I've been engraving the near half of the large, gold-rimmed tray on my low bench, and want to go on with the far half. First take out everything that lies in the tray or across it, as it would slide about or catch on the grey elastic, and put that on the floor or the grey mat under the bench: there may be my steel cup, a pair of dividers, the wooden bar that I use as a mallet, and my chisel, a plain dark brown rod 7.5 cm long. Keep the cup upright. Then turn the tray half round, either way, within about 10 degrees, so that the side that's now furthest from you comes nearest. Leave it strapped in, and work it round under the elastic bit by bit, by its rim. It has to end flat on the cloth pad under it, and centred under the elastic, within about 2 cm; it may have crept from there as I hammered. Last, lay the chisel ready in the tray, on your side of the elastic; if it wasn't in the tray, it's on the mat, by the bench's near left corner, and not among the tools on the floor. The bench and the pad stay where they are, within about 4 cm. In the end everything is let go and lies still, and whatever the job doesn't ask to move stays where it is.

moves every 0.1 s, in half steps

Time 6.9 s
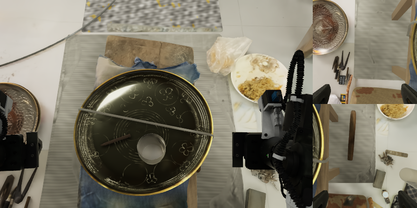C562 R554645299499590544600502499094 L424645302498589546600500503094

R458498496502486502500
R416496492506474502500
R381494486508462504500
R373486480514462503500
R379478482516466505500
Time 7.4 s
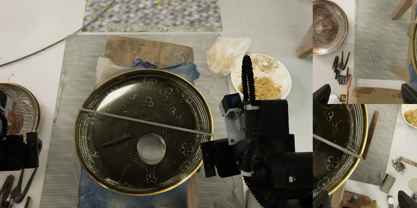C562 R535646298487589544597503523094 L424645302498589546600500503094

R381480486516468505500
R383484492514470505500
R385486492514470505500
R400486495514474505500
R412488500512478505500
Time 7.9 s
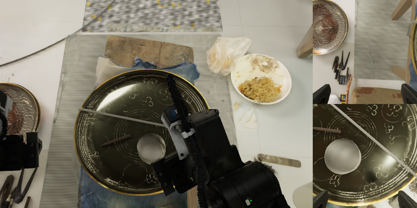C562 R511644294472585544587503550094 L424645302498589546600500503094

R438492507510488504500
R454494510508492504500
R475492513506500504500
R489492513506502504500
R493494510504504502500
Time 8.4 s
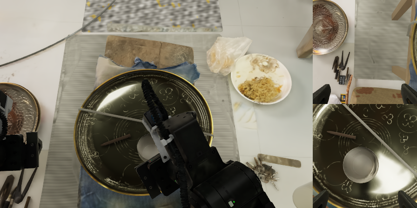C562 R504644294469584544583502555094 L424645302498589546600500503094

R495494510
R494494508
R494494508
R496494508
R496494506
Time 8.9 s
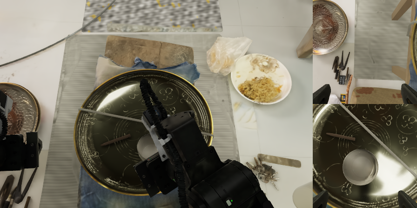C562 R504644295469584545584502554094 L424645302498589546600500503094

R498494504
R498494502
R500496500
R500496500
R500496500
R500494500
R500494500
R500496500
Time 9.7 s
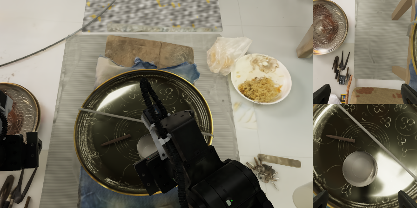C562 R503643295469583546584502554094 L424645302498589546600500503094

hold
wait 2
R491526510
R479550525
R479554523500498500500
R479560527
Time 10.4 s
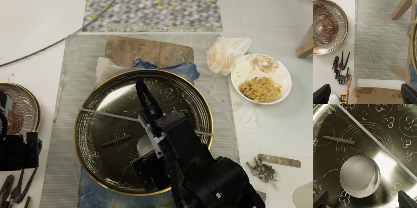C562 R501648298469583546584502554094 L424645302498589546600500503094

R478558531
R478556531
R481554527
R485540521
R489532515
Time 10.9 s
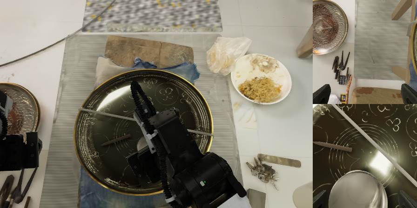C562 R498655302468582547584502554094 L424645302498589546600500503094

R492524508498498498460
R496524502496498498460
R500524498496498496460
R500524496494498496460
R500524496494498496460
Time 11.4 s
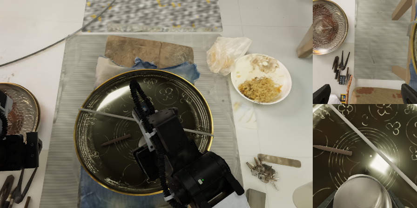C562 R498655304467581548584502554064 L424645302498589546600500503094

R500524496494498496460
R504500496494498496490
R506476492494500496490
R523440485494500496490
R539404476
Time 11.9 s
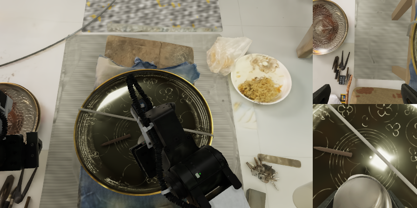C562 R498652304469583547584502554064 L424645302498589546600500503094

R537414474
R529448473
R519492473492496496490
R513498477492496496490
R507492484
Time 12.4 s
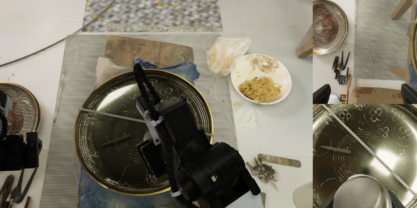C562 R501645302470583547585501553064 L424645302498589546600500503094

R505488488
R504486492
R502486496
R500494496
R500498498
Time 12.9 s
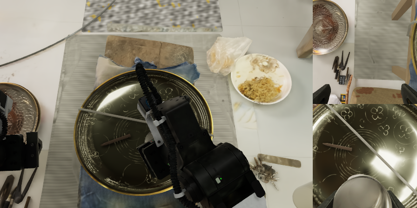C562 R502643301469584545584501554064 L424645302498589546600500503094

hold
hold
hold
R530498501502504502490 L514502503500510500493
R560498499502508502490 L526504505500520500493
R586498496502512500490 L538506508500528498495
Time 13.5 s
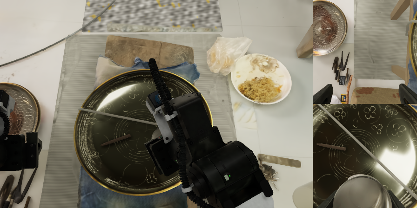C562 R507643303471583547586502551064 L425645303499589546600501500088

R567500487500506500490 L534506508500528498500
R563506483498502500490 L538508508500530498492
R565512483496502500490 L543508510500534498493
R581516484496506498490 L551510512498538496500
R559514483 L541508510498530496500
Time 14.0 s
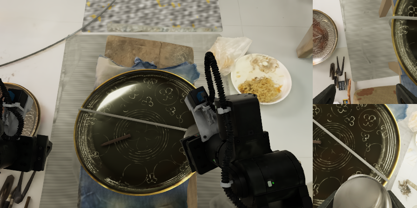C562 R524641303475582551591501542064 L432646304507589545599500483081

R555512481498500500490 L541508510500532496492
R559514483496500500490 L542506508500534496492
R575514484496504500490 L549506510500538496500
R555514483 L542506508500532496500
R549520482496500502490 L542504508500532496493
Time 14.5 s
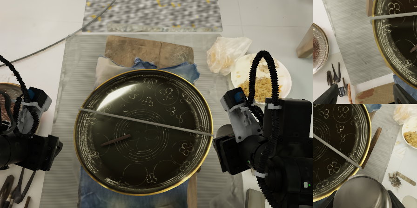C562 R539642302480583553593500536064 L438648306516589542594499467072

R551528483496500502490 L544502506502534496493
R567534483496506504490 L550502508502538496500
R547530486 L542500508502532496500
R531544486500502502490 L542500508502532496492
R524560491500502502490 L544498508502534496492
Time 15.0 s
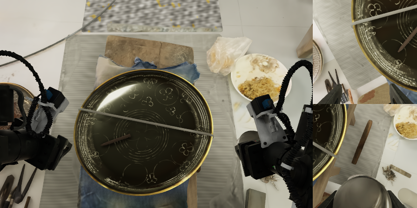C562 R552646300483584552596501529064 L444649307523589539588498453063

R532576494502508502490 L552496507502538496500
R528550505506508502490 L542492506504530496500
R515552511510508500490 L542490504504532494493
R501558514512506499490 L542490504504534494493
R498578510512510499490 L550492506502538494500
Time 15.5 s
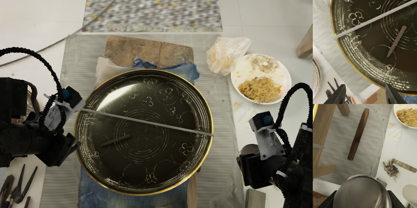C562 R556662297485585550597504523064 L452650309530589534578498437053

R501558512510510500490 L544494502500532494500
R501558516512514497490 L544494498500532494492
R501562520512516497490 L546494494500534494492
R497582512508518498490 L552494493500538494500
R501562514508516496490 L544496492498532494500
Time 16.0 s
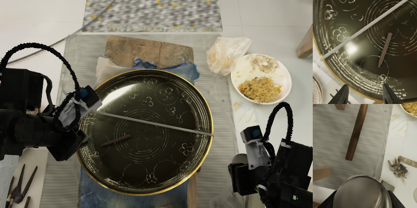C562 R554678297486585551598505518064 L459651311537588529565498424046

R503560516510518496490 L542496492496532494492
R503564518512518495490 L544496492496534494492
R501580514510520496490 L550496492496538494500
R503562512508518496490 L543498488496532494500
R505558516510518496490 L537498484496528494495
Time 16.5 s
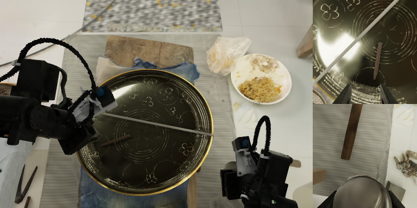C562 R552692296490586551599505512064 L465652313541588523551498414037

R507560520512520493490 L535496484496526494495
R503580514510520496490 L537494486496528494500
R503564512510518496490 L533494486494524494500
R507564516510516496490 L525496485494520494500
R509568520512514495490 L521496483494516494500
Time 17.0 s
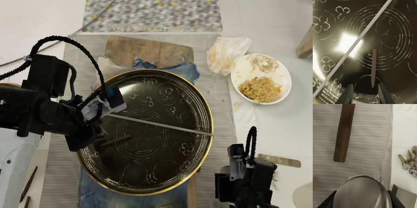C562 R551705297494585553600503506064 L469652314544588519542499409034

R507584516508514496490 L519496481494514494500
R507570512508512496490 L519494483494514494500
R507554516510510496490 L517494483494512494500
R509540520514510495490 L515494483492510494500
R507540516512508495490 L513494481492508494500
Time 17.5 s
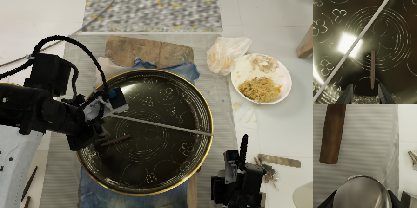C562 R551719297495585553600504503064 L470652314544588517538499408034

R504540508510506496490 L513494481492506494500
R504532508508506496490 L513494481494506494500
R504522506508506498490 L511496483494506496500
R504520506508506498490 L507498490496504496500
R504522502506506498490 L504498494
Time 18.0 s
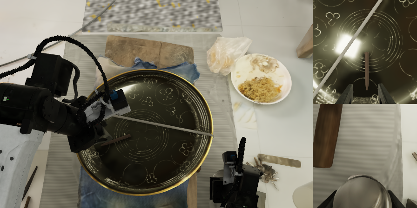C562 R552723299496584555600503503064 L472651312547587514536495407034

R504526496502506498490
R504526494502506498490
R504524494502506498490
R504520494502506498490
R504514494502506498490
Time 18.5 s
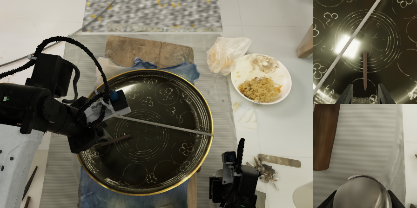C562 R552726300496583556600503503064 L472651311547587513535495407034

R502516490500506498490
R501516486500506498490
R501516486500506498490
R501516486498506498490
R501514486498506498490
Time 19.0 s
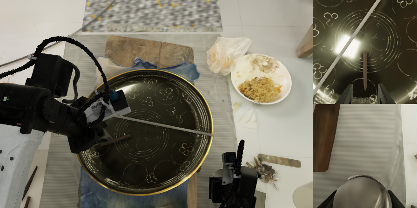C562 R552726300497582558600502502064 L472651311547587513535495407034

R501512486496504498490
R501512486494502498490
R501512486494502500490
R501512486492502500490
R501512486492502498490
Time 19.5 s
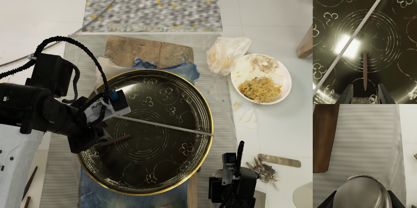C562 R552726300498581559600502501064 L472651311547587513535495407034

R499512486492500498490
R501512486492500498490
R501512486492500500490
R501512486492500500490
R501512486492500500532 L504528500
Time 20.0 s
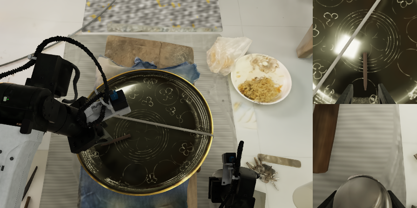C562 R552726300498581559600502500065 L472652311547587513535494407034

R501512486492500500532 L512554499
R499480484494500500527 L514562499
R500438492 L518542505508500500500
R500408502 L517520511514498499500
R503390512508498500500 L512512509514496499500
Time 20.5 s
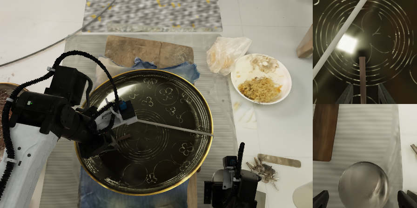C562 R551721296499583555600502499094 L475664311547588508533490406034

R503390512 L508510508512496499500
R504398506 L504510506510494500500
R506396502 L502510502506496502500
R508394502 L502512500
R508392504 L502514500
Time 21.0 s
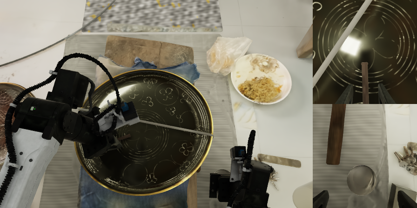C562 R553707296500584554600502498094 L476665312548587512534494406034

R506388506504494500500 L500514498500496502466
R506386504504494502500 L500514496498496504466
R504386504506492502500 L498512490496496504487
R504370504508492502500 L493488486494496504494
R500358504508490504500 L491464486494496504494
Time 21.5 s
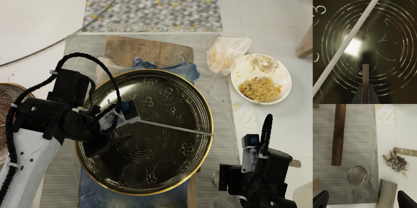C562 R557689297502585553600500496094 L477665314549586514534496406007

R500346504508490504500 L473428485496496504494
R500348502506490506500 L455404484496496504494
R496378496502490506500 L459436478494496504494
R492406490500490506500 L467476474488498505494
R487428489500490506500 L483510471484500505494
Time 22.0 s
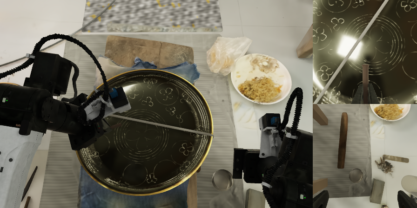C562 R560664299503584554600499496094 L473651313548586516535498407007

R488438491502490506500 L491510480490502502494
R490440496506492506500 L492504490
R490442498508492506500 L492502492
R488450501510492504500 L492502494
R488452503510490504500 L496502496
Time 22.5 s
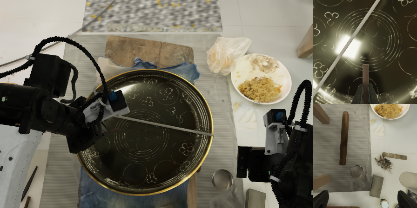C562 R560659298502586552600500496094 L472651311547587513535495406007

R488452503510490504500 L498500498
R490448506512492503500
R490446506512492503500
R490448504512492503500
R490454504512492503500
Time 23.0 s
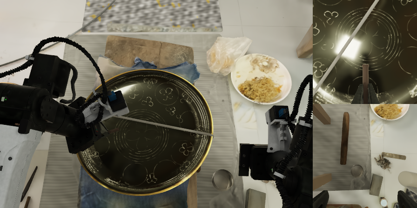C562 R560655298501586551600500497094 L471651311547587513535495406007

R490460502512492503500
R488464503512492503500
R488464505514492503500
R488464507514492503500
R488462507514492503500
